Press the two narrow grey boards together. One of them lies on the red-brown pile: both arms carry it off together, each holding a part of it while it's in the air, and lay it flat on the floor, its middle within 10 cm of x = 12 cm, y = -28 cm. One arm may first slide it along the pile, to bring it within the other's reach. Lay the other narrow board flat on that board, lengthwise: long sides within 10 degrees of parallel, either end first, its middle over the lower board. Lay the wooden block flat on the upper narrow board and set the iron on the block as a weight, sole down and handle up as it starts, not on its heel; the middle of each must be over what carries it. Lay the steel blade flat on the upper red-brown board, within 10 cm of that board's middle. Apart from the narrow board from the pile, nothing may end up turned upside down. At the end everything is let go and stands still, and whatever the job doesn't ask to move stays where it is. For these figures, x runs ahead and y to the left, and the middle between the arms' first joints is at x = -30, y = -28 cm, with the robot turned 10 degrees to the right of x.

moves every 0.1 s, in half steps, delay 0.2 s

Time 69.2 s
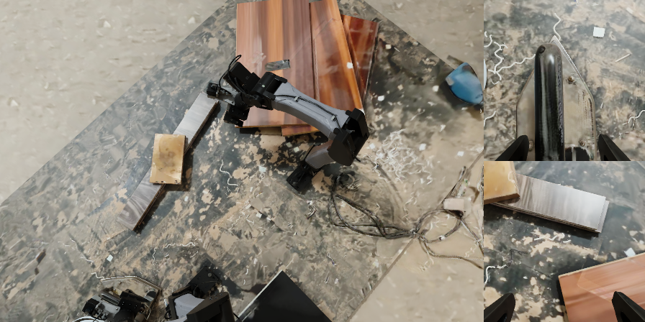C579 R488724340456589511525500597091 L402746180459588523542496591056

L491504487491496502465
L499502496494498500484
L502502499496500498487
L502502499496500498488
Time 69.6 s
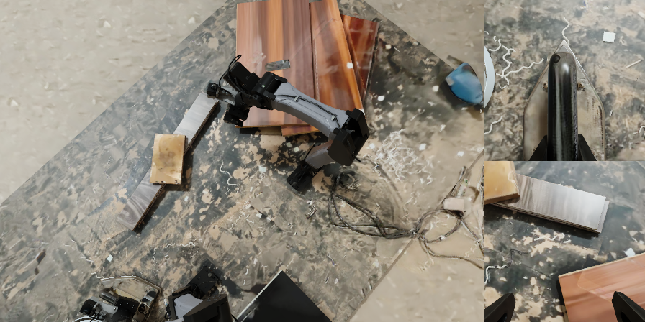C579 R488724340456589511525500597091 L400746179458588520541499591023

L502500499496500498487
L502498499
L500496497
L500492497
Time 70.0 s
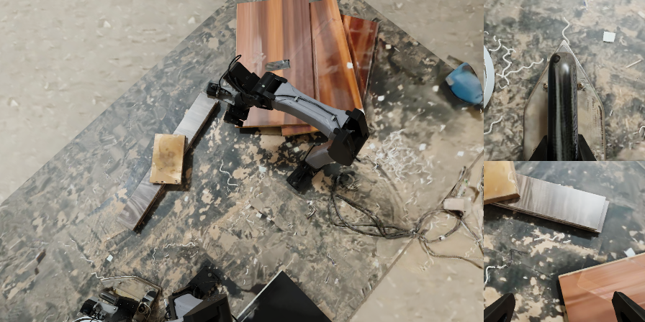C579 R488724340456589511525500597091 L400746179458588520541499591023

L485476498497500508490
L468458496496502520490
L449430497495502531490
L428402496494504545490
L414368498493506559490
L398334501492508570490
L396304508493510578490
L393272514494510585490
L397252528496512586490
L401236541495514589490
L411236565498518589490
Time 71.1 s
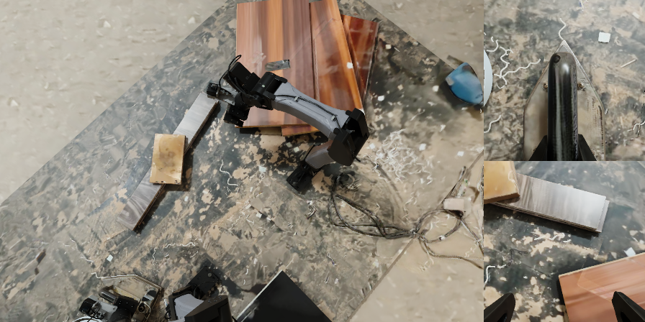C579 R488724340456589511525501597091 L400742181459589521542498591023

L426244583504522584490
L443258608510526576490
L457268625515528569490
L466276638521530567490
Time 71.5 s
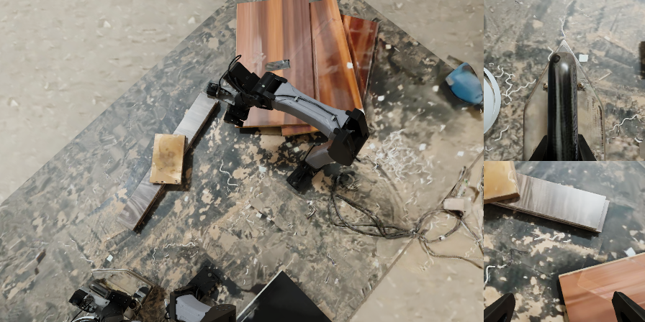C579 R488724340456589511525501597091 L399729192457587524553503585023

L467282645528528566490
L461290650534528563490
L457296657538526562490
L456300668545526561490
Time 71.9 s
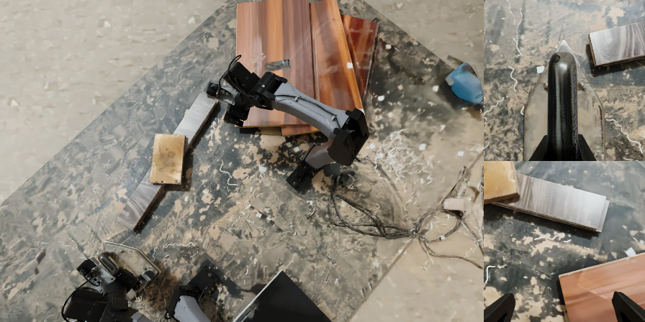C579 R488724340456589511525501597091 L407722212468589533571500570023

L459300679551528562490
L462298687560528559490
L462292697567530558490
L463284707573532559490
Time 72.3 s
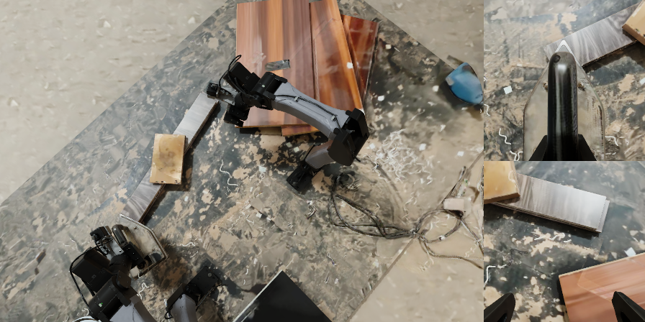C579 R488724340456589511525501597091 L414721230479591535585498553023

L467276715580536558490
L471266719585538558490
L479258723591540556490
L489252719594542553490
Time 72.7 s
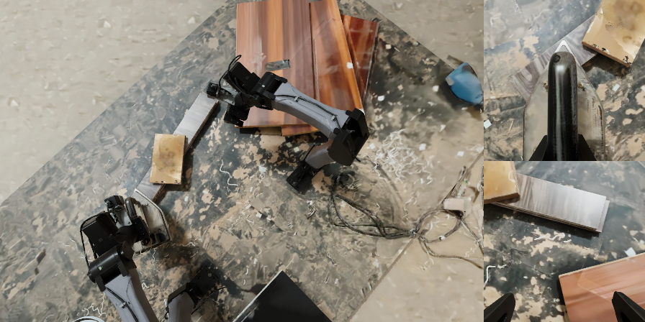C579 R488724340456589511525501597091 L417720250487591539593498536023

L498248717596544549490
L505240713599542546490
L508234708602540544490
L510230701603536543490
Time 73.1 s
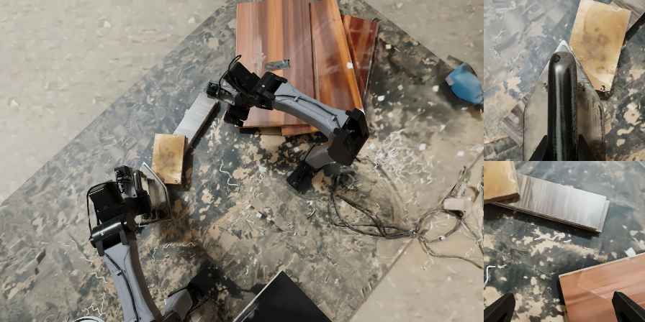C579 R488724340456589511525501597091 L421718273494589544599499516023

L511224692606534540490
L509232681604530537490
L508238673604526534490
L503252659601522531490
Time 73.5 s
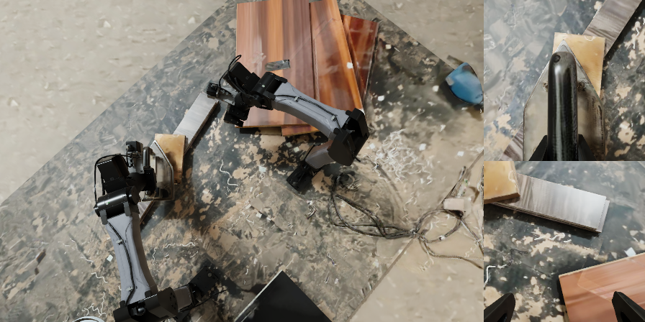C579 R488724340456589511525501597091 L424718288499588548600499504023

L500264649597518529490
L496276636595514526490
L493282628593512525490
L490282623593510525490
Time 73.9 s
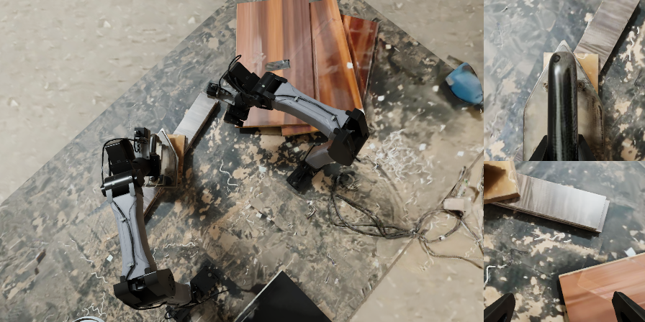C579 R488724340456589511525501597091 L426725297502589546600498498023

L489284621593508525490
L488292617590508525490
L488304611586508523490
L489328600575508519490
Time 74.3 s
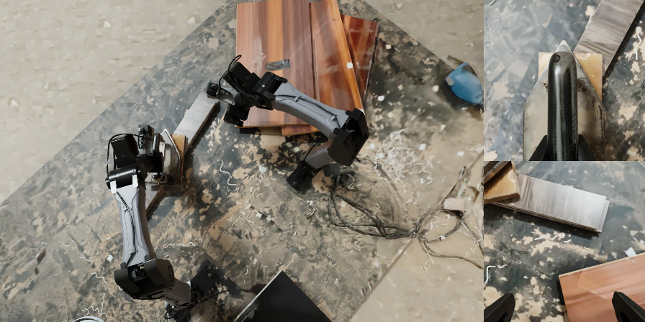C579 R488724340456589511525501597091 L426730300503589545600498498023

L490348589565506517490
L491370574554506516490
L493402562543504513490
L494430545530504511490
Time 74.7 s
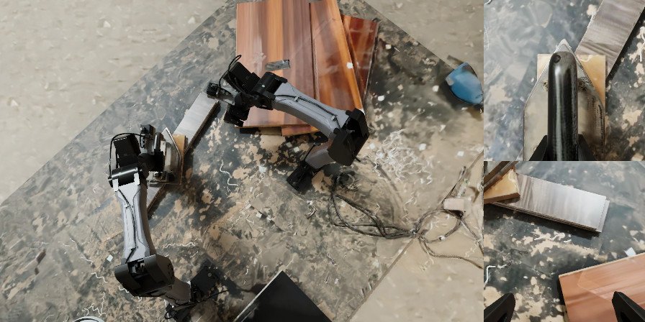C579 R488724340456589511525501597091 L426733301503589545600498497023

L497458530518502508490
L499478517508502506490
L500496503500502506490
L501494504
L501494504
L501494504
L501494504
L501494504
L501494504
L500494506
L498494504
L498494504
L498488504503500503540
L498482504505500503540
L498466504508500503540
L497450505511500504519
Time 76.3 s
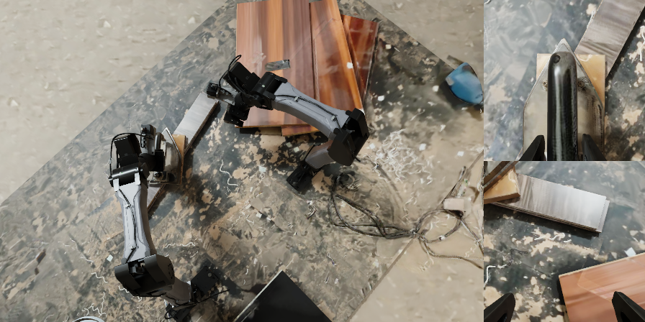C579 R488724340456589511525501597091 L426733301503589545600498497061

L496428498515500505512
L496404493518500505500
L496384474515500505500
L496374459514500504500
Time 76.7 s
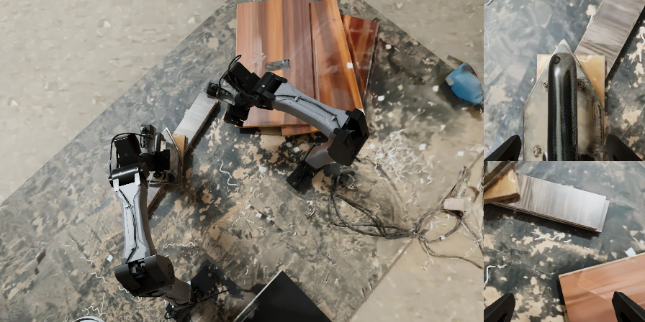C579 R488724340456589511525501597091 L426731301502589546600499497079

L498390430505500503500
L499414405498500501500
L498442382493500498500
L501468367488500495500
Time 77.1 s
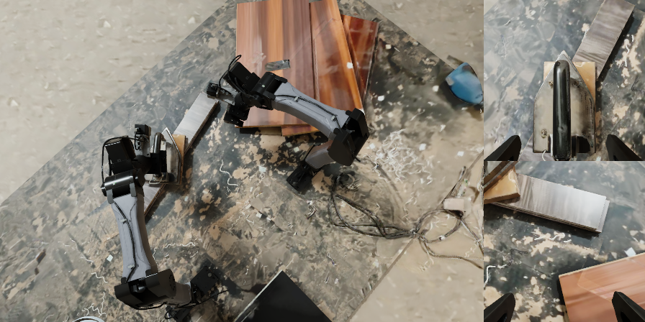C579 R488724340456589511525501597091 L427716296500586552600501497079

L505488368483500493500
L507494383485502495500
L508496421489502496500
L506496449492502497500
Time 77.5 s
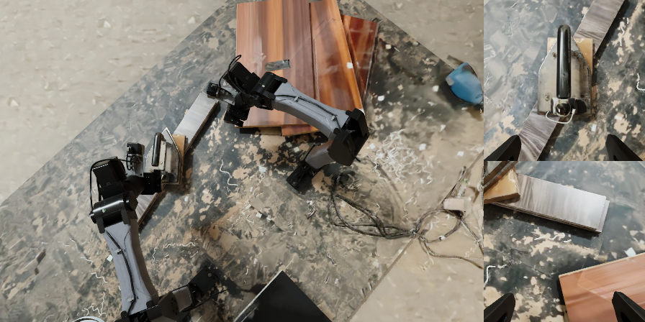C579 R488724340456589511525501597091 L426711277501588547600500498079

L506496471495502497500
L503498476
L503496479
L503496479
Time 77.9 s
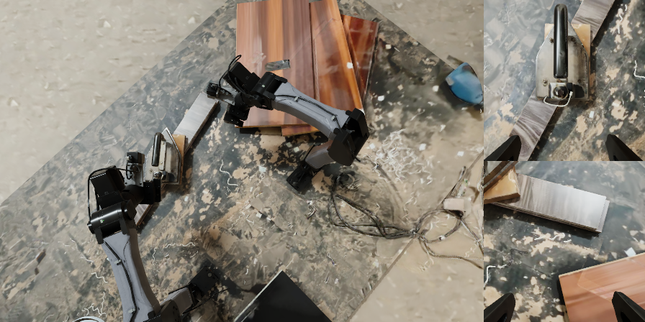C579 R488724340456589511525501597091 L427711275502589546600499497079

L501496480
L501494486
L501494492
hold
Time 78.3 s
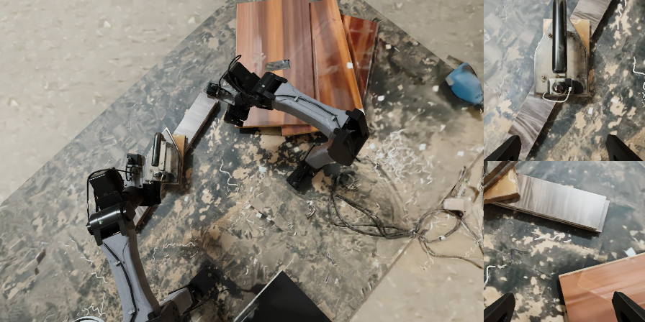C579 R488724340456589511525501597091 L427711273503589545600498497079

hold
hold
hold
hold
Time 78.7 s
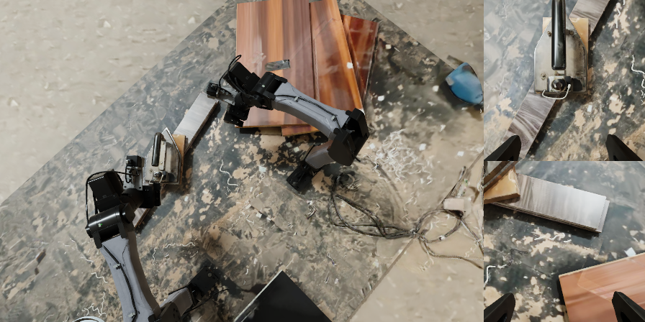C579 R488724340456589511525501597091 L427711272503589545600498497080

hold
hold
hold
hold
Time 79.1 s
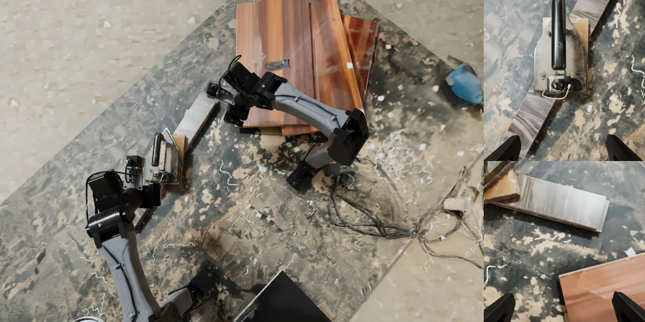C579 R488724340456589511525501597091 L427711272503589545600498497080

hold
hold
hold
hold
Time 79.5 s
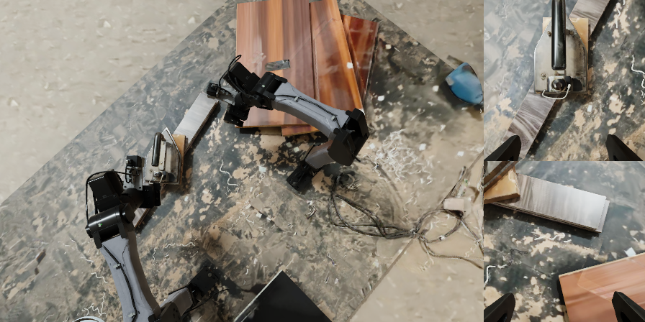C579 R488724340456589511525501597091 L427711272503589545600498497080

hold
hold
hold
hold
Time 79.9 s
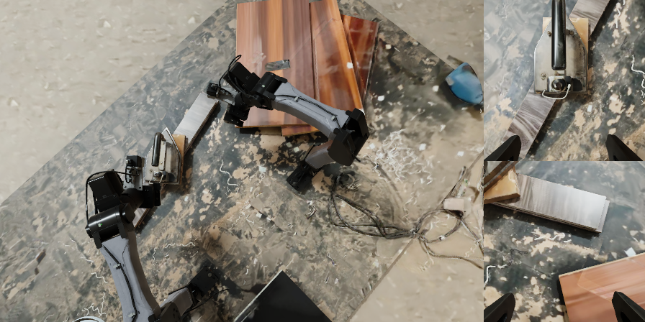C579 R488724340456589511525501597091 L427711272503589545600498497080

done
